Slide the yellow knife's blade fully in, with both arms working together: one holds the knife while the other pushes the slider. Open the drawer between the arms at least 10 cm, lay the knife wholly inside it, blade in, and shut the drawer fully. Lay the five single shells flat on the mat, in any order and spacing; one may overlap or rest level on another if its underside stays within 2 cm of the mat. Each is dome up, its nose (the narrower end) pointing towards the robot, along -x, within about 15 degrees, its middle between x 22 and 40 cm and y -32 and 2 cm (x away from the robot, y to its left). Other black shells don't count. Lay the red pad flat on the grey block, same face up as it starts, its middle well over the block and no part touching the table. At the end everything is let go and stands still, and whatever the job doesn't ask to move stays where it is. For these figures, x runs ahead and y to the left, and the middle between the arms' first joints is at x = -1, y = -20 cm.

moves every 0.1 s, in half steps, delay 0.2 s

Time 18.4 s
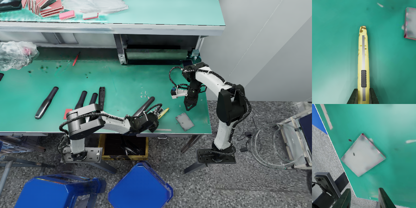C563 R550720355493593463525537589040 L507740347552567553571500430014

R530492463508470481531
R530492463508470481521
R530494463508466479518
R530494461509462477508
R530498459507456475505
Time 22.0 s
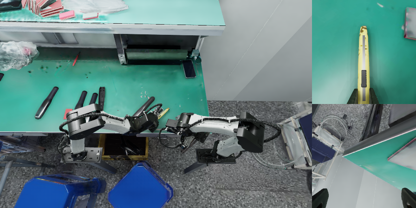C563 R562723324548581533424519562093 L507740347552567553571500430014

R441520480521456508500
R427526480520458512500
R414530481520466514500
R411536485518470512500
R407538486516474513500
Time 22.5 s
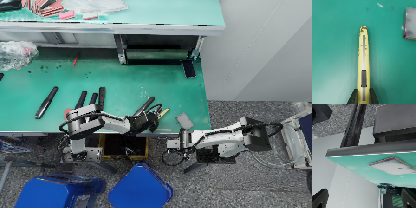C563 R554726319530578555406512533093 L507740346552567553571500429014

R401534487513474515500
R395532486513474517500
R387530484511472518500
R389536484509474518500
R392542487509474516500
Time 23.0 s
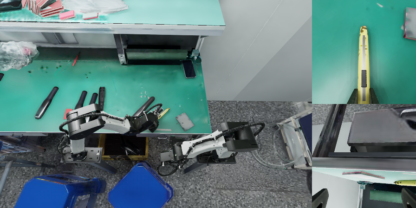C563 R538734315514574566401507513093 L507740346552567553571500429014

R405558494508480514500
R415570498506484513500
R424578504504490513500
R431582507504494513500
R437586510502496513500
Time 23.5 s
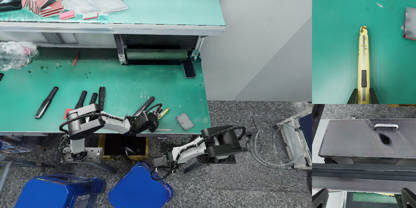C563 R527744314504572569400504502093 L507740346552567553571500429014

R440588513502500513500
R442588515502500513500
R442588515502500513500
R451560511502500513500
R455556512502502513500
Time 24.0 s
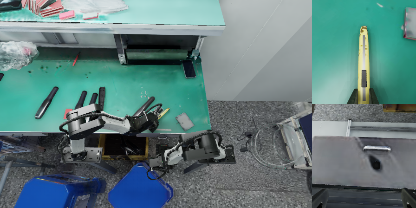C563 R521761315503572570400504499093 L507740346552567553571500429014

R459552512502502511500
R463558513502502509500
R473546513503502507500
R475540511503500507500
R474536509503500507500
